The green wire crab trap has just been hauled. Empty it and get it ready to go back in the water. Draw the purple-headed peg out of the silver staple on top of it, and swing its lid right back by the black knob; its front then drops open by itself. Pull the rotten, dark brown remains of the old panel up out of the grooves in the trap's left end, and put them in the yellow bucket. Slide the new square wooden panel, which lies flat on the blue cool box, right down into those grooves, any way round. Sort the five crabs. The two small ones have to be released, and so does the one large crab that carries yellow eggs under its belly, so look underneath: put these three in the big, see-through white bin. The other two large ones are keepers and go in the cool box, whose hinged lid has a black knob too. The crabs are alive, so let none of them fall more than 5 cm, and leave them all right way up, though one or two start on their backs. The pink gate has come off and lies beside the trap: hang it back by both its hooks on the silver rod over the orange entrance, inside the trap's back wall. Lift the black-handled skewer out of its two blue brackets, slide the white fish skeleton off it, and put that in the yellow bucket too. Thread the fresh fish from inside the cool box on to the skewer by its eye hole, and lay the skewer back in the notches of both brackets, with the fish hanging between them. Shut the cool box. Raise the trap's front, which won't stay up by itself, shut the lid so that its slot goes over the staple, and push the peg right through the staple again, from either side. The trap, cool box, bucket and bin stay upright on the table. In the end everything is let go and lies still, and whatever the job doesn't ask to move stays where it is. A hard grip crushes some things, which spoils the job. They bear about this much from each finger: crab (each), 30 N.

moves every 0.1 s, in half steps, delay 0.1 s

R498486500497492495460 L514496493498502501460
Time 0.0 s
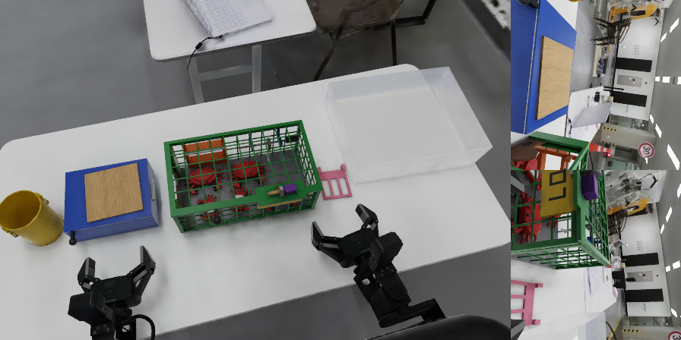C562 R539696331461512591592509539107e588655206 L426695311483510598598488518107e469658183

R498474500496482491460 L530492489496504501460
R499438498495464480460e616478522 L566482481489506501460e485482443
R499418498489448469460e651466548 L595474476484508504466e480474429
R486400497491436463468 L621468485484516506480
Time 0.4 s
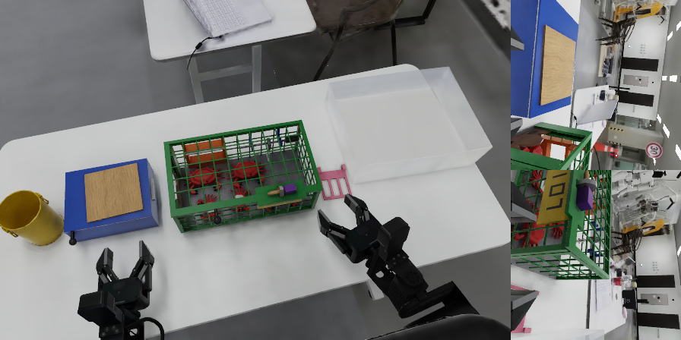C562 R539691331450520584586505550067e597653207 L431693309483514598598490518066e468657179

R485400501491436463479 L626468498483516504490
R481420512491434463492 L625460512483514504500e482492483
R470442520491434461500 L623458518484512504500e471500501
R459470525491436461500 L621458519486514505500
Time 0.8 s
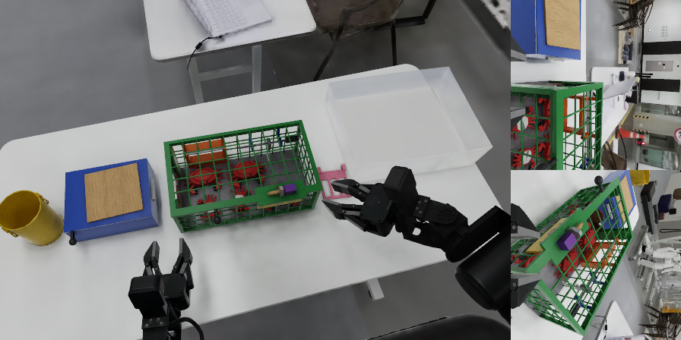C562 R535675329425544549552494585035e622645228 L455687308491527596599496511046e467654170

R450486529491436463500 L615456520487512503500
R452496529490438465500 L582464518492508500500e480514532
R451496531492442467500 L556472514498506500500e464510530
R463496526494460476500 L523488508499506504500
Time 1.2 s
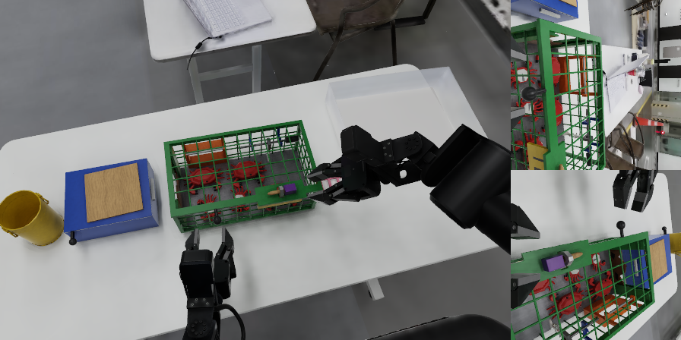C562 R525674332429570501499497600035e621635265 L477681311497537593600499503046e465656175

R473492518498474485500 L512492503
R489496510500488492500 Le476500506
R495498505 Le476500504
hold
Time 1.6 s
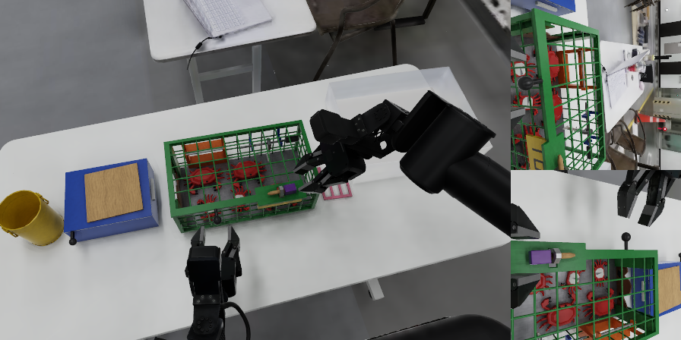C562 R521673335437577489482499598035e613630278 L479680312499538593600499502046e461656177

hold
hold
hold
hold
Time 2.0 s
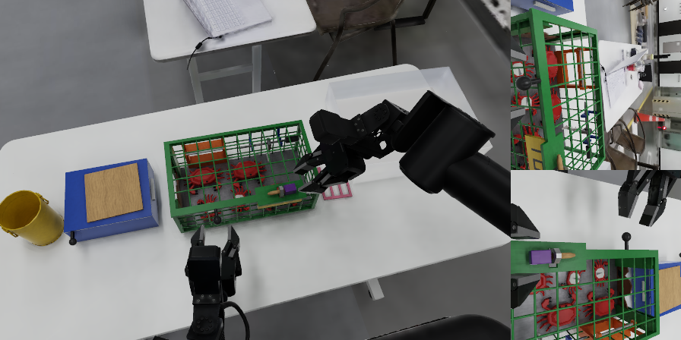C562 R521673335437577489482500598035e613630278 L479679312499537593600500501046e460656178

hold
hold
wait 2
R488514499500496500500 L498508518
R474528498500492500500 L498516534
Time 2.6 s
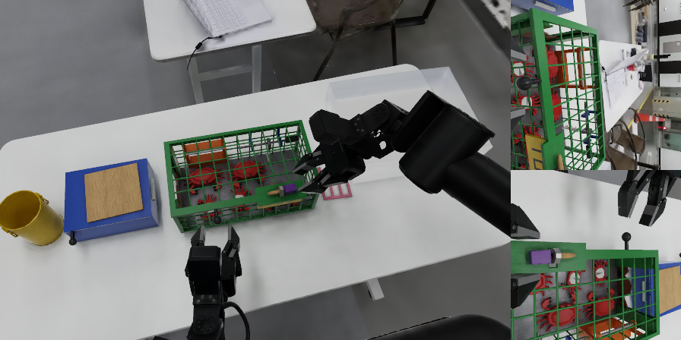C562 R520673335437577489482499598035e612630278 L479680312499537593600500501046e459657179

R468534494498490500500 L498518541502500499500e477510544
R470532495498492500500 L498518543e468508546
R482518498500496500465 L496514526501500502460
R494506499500498500465 L500502508501500502460
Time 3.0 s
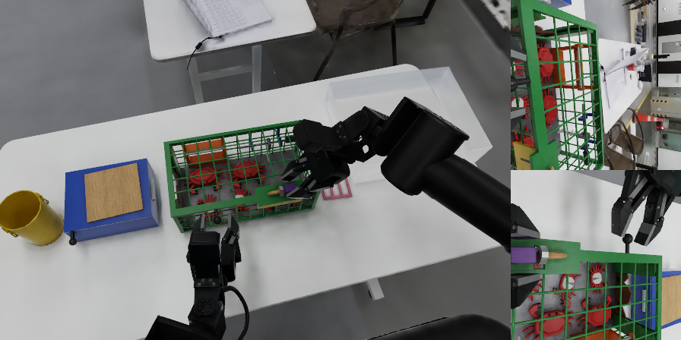C562 R515679334438577485477500597029e608632280 L479683320499536593600499501040e456658185

R501500502500500500478 L500502500500500502467
R500500500500500500484 L500502500498500500483
R500500500500500500484 L500502500498500500483
R500500500500500500484 L500502500500500500483
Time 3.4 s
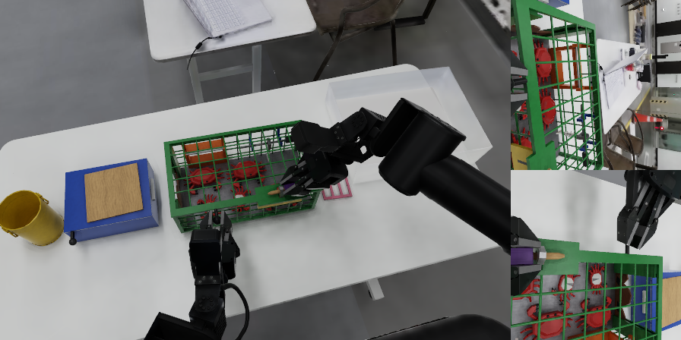C562 R514680334438577485476500597017e607632280 L479683320499536593600500502018e455658186

hold
hold
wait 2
R520500503
R537500507
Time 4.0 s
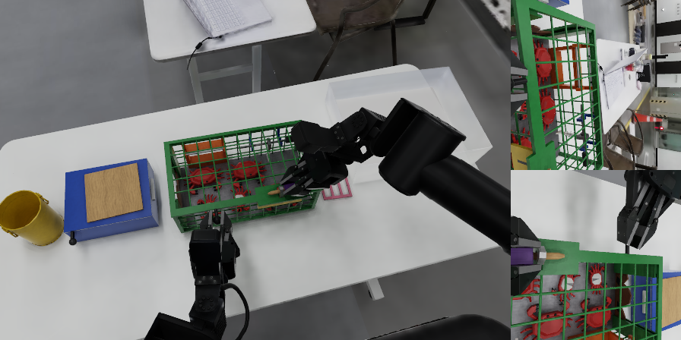C562 R514680334438577485476500597017e607632280 L479683320499536593600500502018e455658186

R567500512
R583500512500504500490
R604498488500524500490
R608496465500540500490
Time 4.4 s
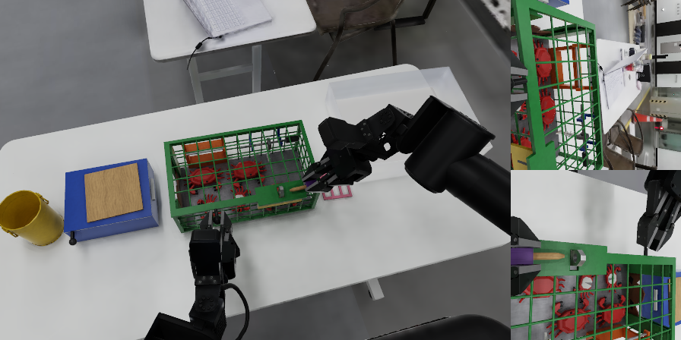C562 R528679336437577488480499598017e617630275 L479683320499536593600500501018e455658186

R609524449498546500490
R604550447498550500490
R575594457497544497490
R543622469497534497490
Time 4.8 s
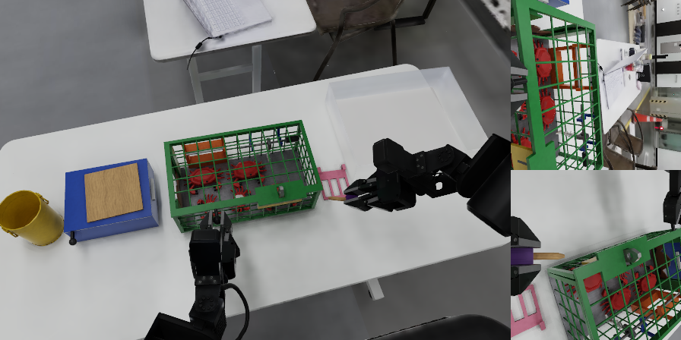C562 R548685329436576511514498599017e633627257 L479683320499536593600500501018e455658186

R517622480496526501490
R511612488496522501490
R504582491498514500490
R502558490498506500490
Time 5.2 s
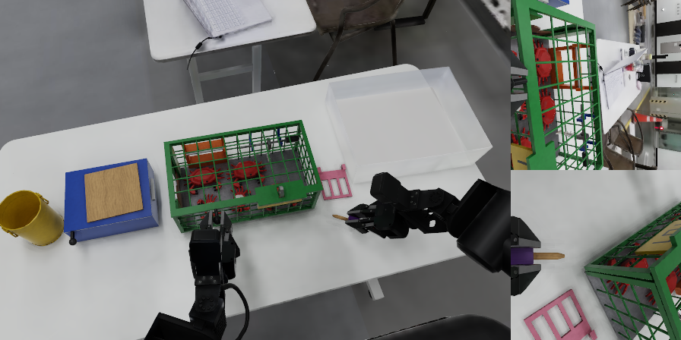C562 R552706326439577521531499595017e631634248 L479683320499536593600500501018e455658186

R500526498500502500522
R502510499498500500522
R501500502500500500519
R501500502500500500506
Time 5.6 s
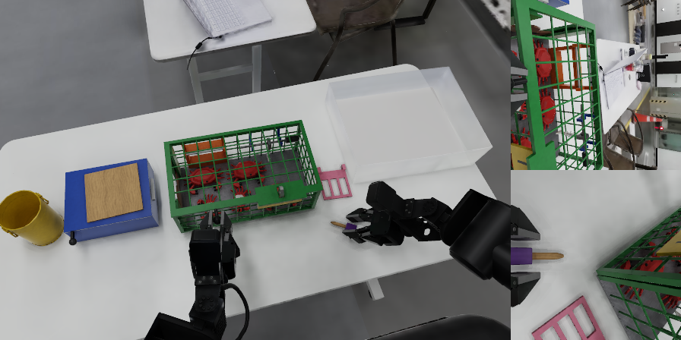C562 R552713325440577521533500594035e629636247 L479683320499536593600500501018e455658186

hold
hold
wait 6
R505486497 L500486498
R512470495 L500470498502500500490
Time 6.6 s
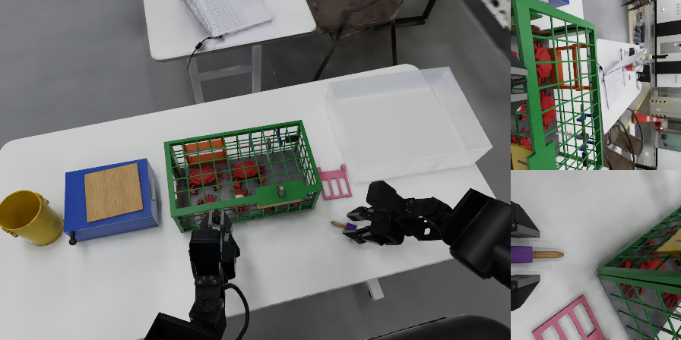C562 R553713325440577521533500594038e630635247 L479683320499536593600500501018e455658186

R515438499518496494491 L499434504508500502490
R512416501536492488491 L498410510512500503490e467498517
R495426503554484480493 L495396521512500501490e465500535
R482450508568478476500 L492396533514502503490
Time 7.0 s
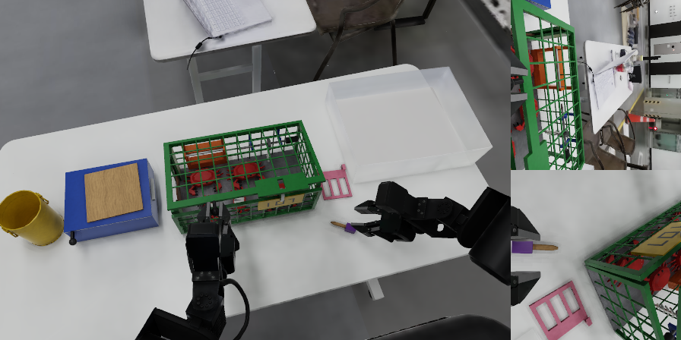C562 R555700327444575534529479593030e636629245 L479670321498532595600500502018e453658189

R471460501568476476500 L491394545514500503490
R471464499568478474500 L489400553514500501490
R469460501570476474500 L486404565514500501490e484500583
R469462501568476476500 L485412568514500501490e478494589
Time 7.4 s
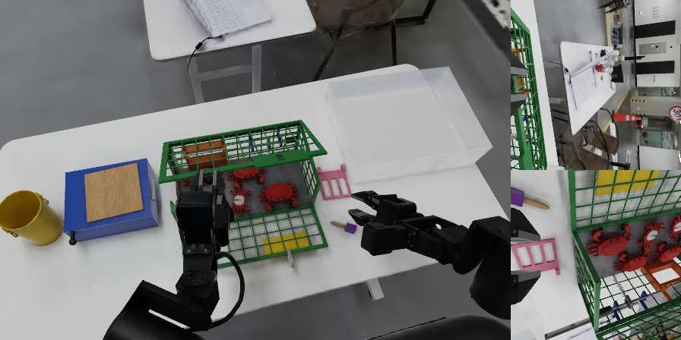C562 R551689330450559563506429570029e639625243 L477651330498525597600502501018e451659201

R472462503565478477500 L483422578514500503490
R476466506563480477500 L484430583512500503490
R483480504543488484500 L482440588512498503490
R489490501525494492500 L481448592512498501490e477472583
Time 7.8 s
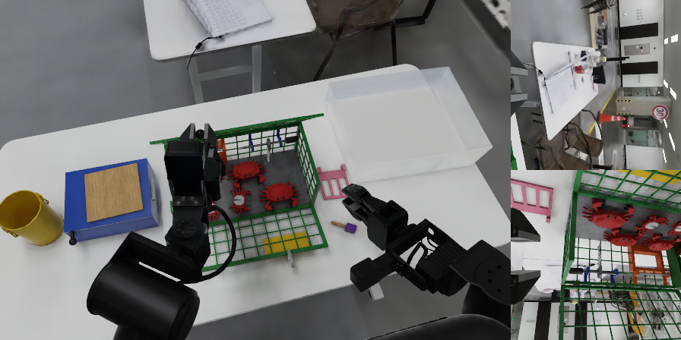C562 R545681332447534578483406529029e639626243 L474637346498517599600504502018e448657218

R495492503513496497500 L481460594512500501490e472466580
L480468598511502505490
L480482598511500505490
L480490596512498503490
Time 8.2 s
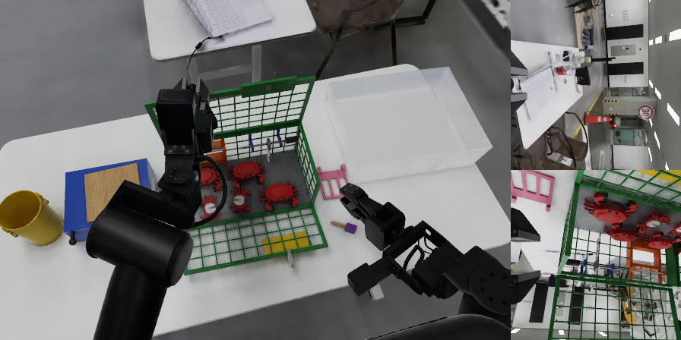C562 R544680332446529579480404521029e638627243 L470631365498508600600505502018e445651233

L486498573508498502490e490468551
L490502549e481472536
L496500524503500503525
L498498508502500500525
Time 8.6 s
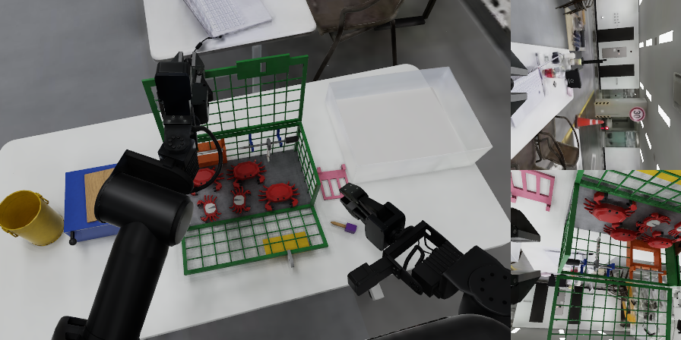C562 R544680332446529579480404521029e638627243 L468631378497503600600505503019e444646242

L500500500500502500521
L500500500500500500506
hold
hold
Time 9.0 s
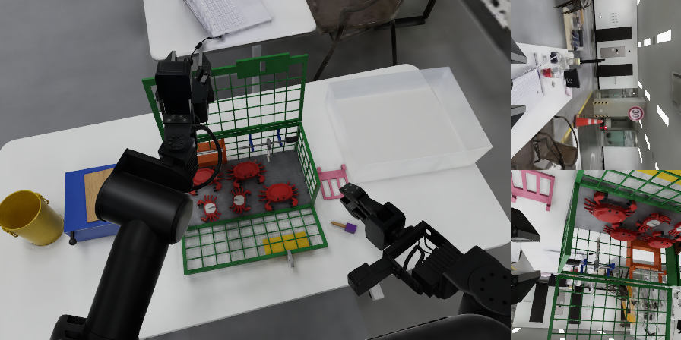C562 R544680332446528579480404521029e638627243 L468631379497503600600506503042e444646242

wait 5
L500498482
L501498463
L493524436486498499478
L485546418474496496478e463514448
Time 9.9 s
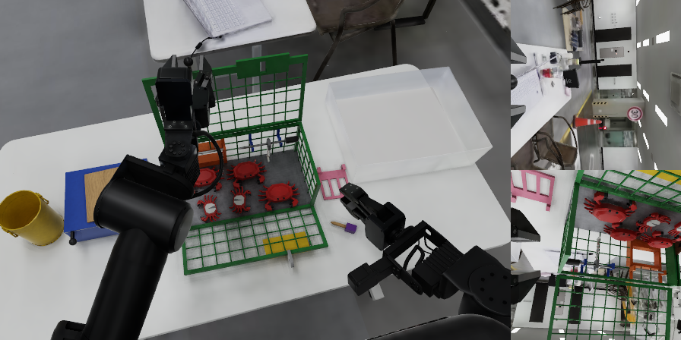C562 R544680332446528579480404521029e638627243 L468631373497505600600505503039e443647239

L477572426458494494485e472506464
L467600440444492494500
L464602446440490491500
L466604444437488489500
